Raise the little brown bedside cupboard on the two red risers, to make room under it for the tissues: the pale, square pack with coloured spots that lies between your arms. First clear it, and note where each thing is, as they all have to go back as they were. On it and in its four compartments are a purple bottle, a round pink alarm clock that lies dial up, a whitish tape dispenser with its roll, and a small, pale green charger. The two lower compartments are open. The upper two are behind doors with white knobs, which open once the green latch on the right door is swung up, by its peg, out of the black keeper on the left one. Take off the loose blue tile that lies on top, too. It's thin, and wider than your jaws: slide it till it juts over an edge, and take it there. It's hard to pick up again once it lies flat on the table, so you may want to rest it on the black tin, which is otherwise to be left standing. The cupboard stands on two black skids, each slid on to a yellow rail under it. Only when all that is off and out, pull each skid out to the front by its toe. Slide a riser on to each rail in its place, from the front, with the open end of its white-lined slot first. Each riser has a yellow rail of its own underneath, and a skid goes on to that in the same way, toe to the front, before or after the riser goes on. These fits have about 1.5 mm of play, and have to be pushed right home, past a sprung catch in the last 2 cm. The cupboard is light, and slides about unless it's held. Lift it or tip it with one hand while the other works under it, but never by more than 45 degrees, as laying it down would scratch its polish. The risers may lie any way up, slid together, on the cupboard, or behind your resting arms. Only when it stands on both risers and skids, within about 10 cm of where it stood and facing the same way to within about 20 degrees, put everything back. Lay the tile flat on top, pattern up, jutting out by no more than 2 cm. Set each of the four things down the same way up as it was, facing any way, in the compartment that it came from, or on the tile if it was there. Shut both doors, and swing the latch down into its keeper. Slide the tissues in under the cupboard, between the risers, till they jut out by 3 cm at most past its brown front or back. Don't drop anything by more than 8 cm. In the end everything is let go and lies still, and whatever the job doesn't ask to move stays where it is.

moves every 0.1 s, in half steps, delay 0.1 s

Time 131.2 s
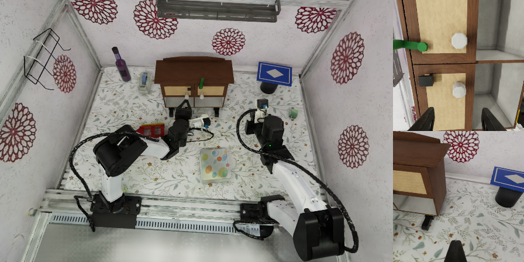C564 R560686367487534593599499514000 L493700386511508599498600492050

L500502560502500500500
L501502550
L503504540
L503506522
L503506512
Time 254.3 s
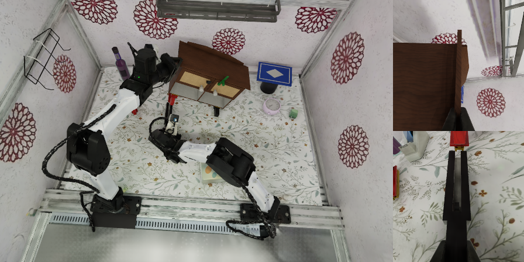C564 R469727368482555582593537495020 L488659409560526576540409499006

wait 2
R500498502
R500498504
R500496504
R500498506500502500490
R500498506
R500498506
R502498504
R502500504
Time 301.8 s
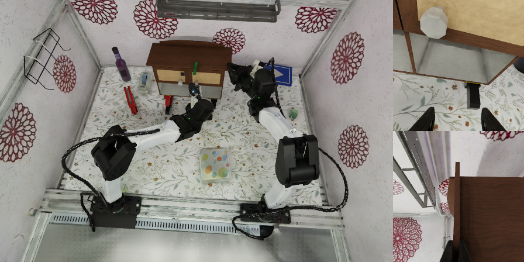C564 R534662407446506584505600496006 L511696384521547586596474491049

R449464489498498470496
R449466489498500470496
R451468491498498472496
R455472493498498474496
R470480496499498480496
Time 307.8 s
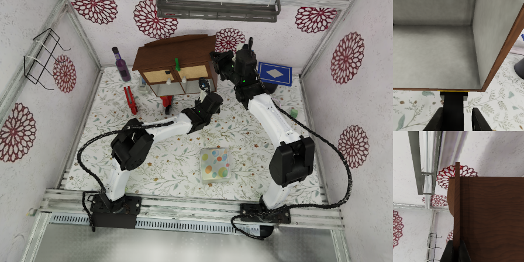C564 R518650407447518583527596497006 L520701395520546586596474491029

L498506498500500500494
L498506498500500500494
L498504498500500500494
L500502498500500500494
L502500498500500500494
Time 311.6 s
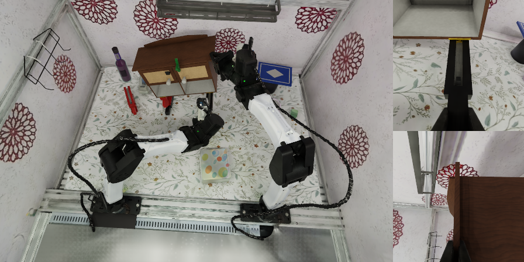C564 R517650406446518582527596496006 L517702374519547587597475493020

L498494498
L498496502
L498496502
L498496502
L498496502
L500496502
L500496502
L500496504
L500496502
L500496502
L500496502
L500498502
L500496502
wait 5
L500498496500502500490
L499498492
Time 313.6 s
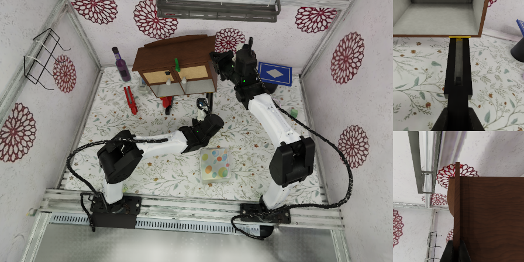C564 R517650406446518582527596497006 L517702373519547586597475492020

L496498476500500500490
L492498462500498500490
L493500450
L494500446502500500490
L495500456
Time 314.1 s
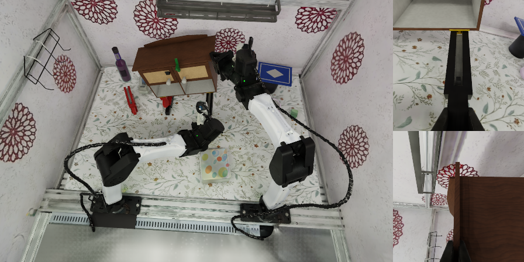C564 R517650406446518582527596497006 L516701367520548586596475492020

L494498466
L495496484
L493496492
L494498498
L494500498
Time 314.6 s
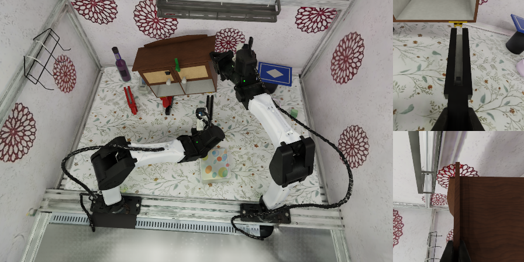C564 R517649406446518582527596497006 L516701362520547586596474491020

L496500498
L496500498
hold
L500496498
L502496500
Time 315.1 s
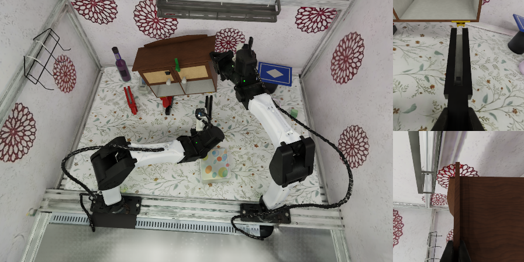C564 R517649406446518582527596497006 L515702362519547586597475492020

L502496500
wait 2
L496500500502508500490
L492500499506518500490
L456516495508530505490
L431526492511542511490
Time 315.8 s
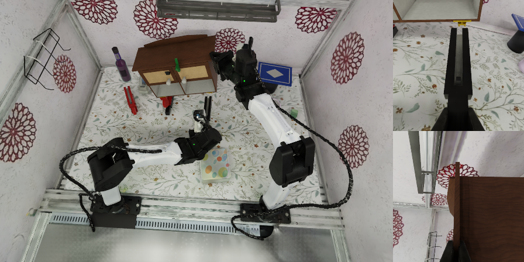C564 R517649406446518582527596497006 L513703360522546586596476488020

L416542509511550517490
L427544523515554519490
L469554550515558521490
L503564570514562523490
L529564578511552517490
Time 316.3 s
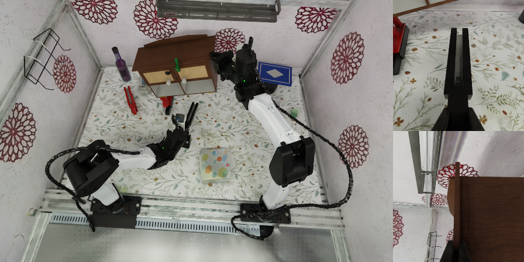C564 R517649406446518582527596497006 L492715364533548581594491468020

L533570572507544516490
L537546548506530506490
L536522534508520497490
L529512520508514493490
L525520516506510494490
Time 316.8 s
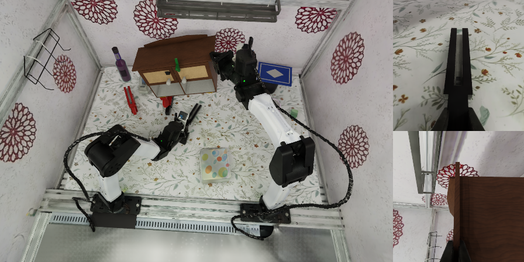C564 R517650406446518582527596497006 L492729374539552576589501454020

L519526513502508494490
L515528511500508496490
L515522509500508496490
L515516509502508496490
L513512509502506496490
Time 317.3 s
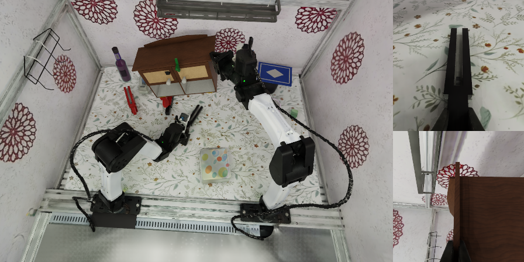C564 R517650406446518582527596497006 L493733374540551576588501453020

L512510507500506496490
L511510507500506496490
L511510507500506498490
L511510507500506498490
L508508505498506498490
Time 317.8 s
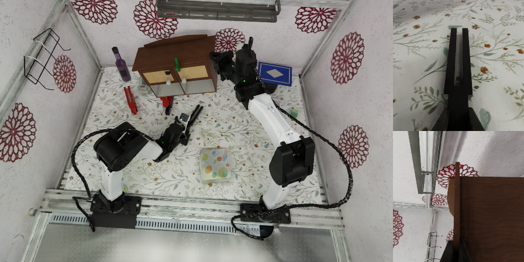C564 R517650406446518582527596497006 L493733375541550576588501452020

L506504506498506498527
L504504502498504500527
L504504500500502500518
L500506496
L498506496
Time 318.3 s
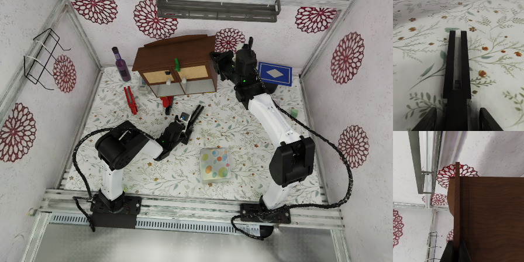C564 R517650406446518582527596497006 L495733376543549575587499450045

L498504496
L498504496
L498504496
L498504496
L498504496
L498504496
L498504496
L498504498
L498504498
L498504498
L498504498
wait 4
L495494492
L491488485
L468476472498494502500
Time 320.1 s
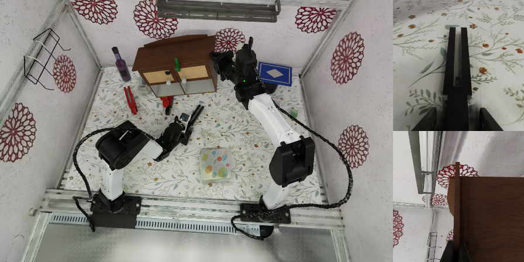C564 R517649406446518582527596497006 L494734375543550575587500450045

L445464460496486504500
L412450468498470502500
L389440483504456500500
L362442501506442500500
L342450510504434502500
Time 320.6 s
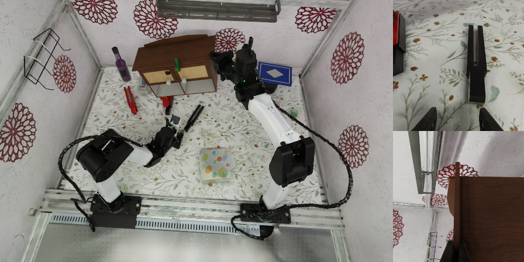C564 R517649406446518582527596497006 L484729368536551578591501457045

L331448521508428497500
L333444521510428495500
L342454530510432495500
L350464540510436495500
L361492557508440497500
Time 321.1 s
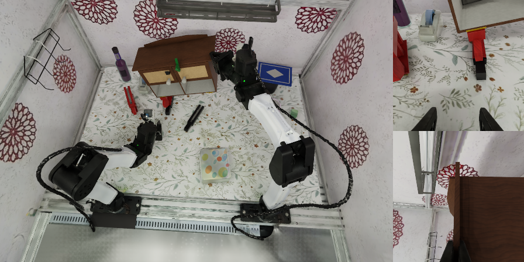C564 R517649406446518582527596497006 L452718373499545589600500501045

L373506575508444497500
L403514577506456500500
L428508569508466497500
L463488547512480497500
L482478529512488497500
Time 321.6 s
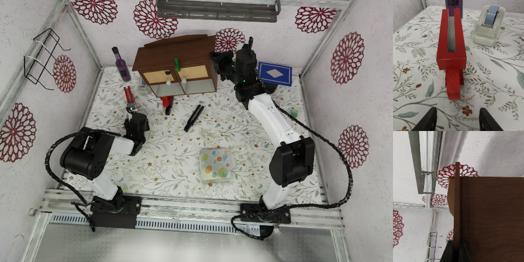C564 R517649406446518582527596497006 L431725384473547584596503529045

L491472517512492497500
L491472515510492497500
L491476515510494497500
L493476512508494497500
L493480511508494497500
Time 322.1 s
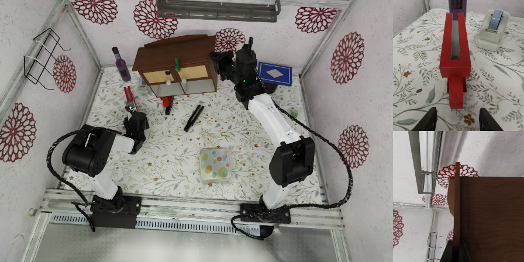C564 R517649406446518582527596497006 L430724386471545585595502531045

L495484508506496498500
L496490504
L498494502
L500494500
L502494500
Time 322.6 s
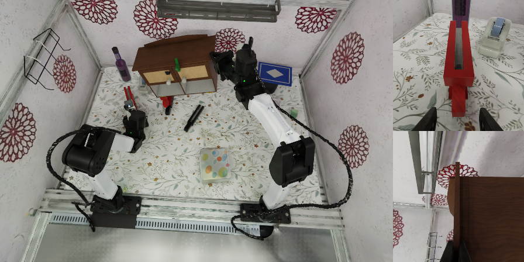C564 R517649407446518582527596497006 L429722387470543585594500534045

L502496500
L502496500
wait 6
L499504510
L497506520502502500500
L490520537
L485538549498500500500
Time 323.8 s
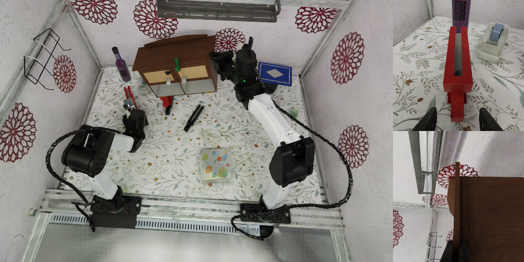C564 R517649407446518582527596497006 L429721388470542586594499534045

L485550543494500502500
L488544533492502503500
L495530518494504502500
L501522510494504502500
L504520504494506502500
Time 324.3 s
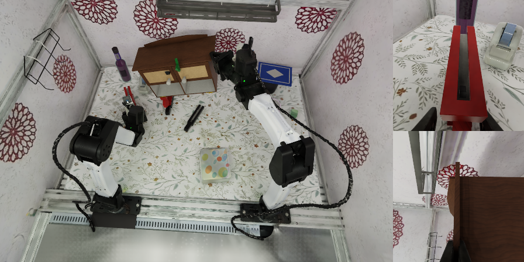C564 R517649407446518582527596497006 L425725395467541585593498537045

L504522502494506502500
L504522500494506502460
L504524500494506502460
L502522498494504502478
L500520496492502503478
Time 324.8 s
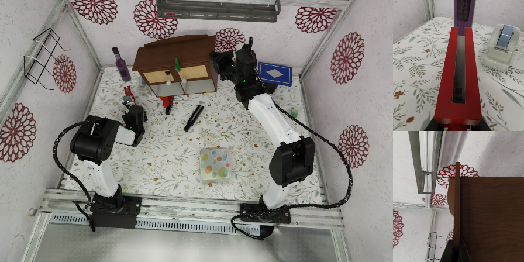C564 R517649407446518582527596497006 L425725396468540586593498536029

L500520494492502501478
L497518492488502501490
L497516488486502503490
L497500488486500503490
L497484486486500503490
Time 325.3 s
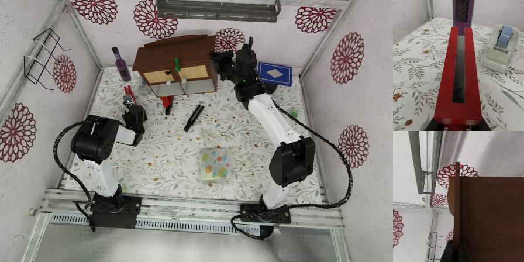C564 R517649407446518582527596497006 L425725397468540586593498536029

L499472488492500501490
L499462490
L500466496
L500468498
L500470500506498498490
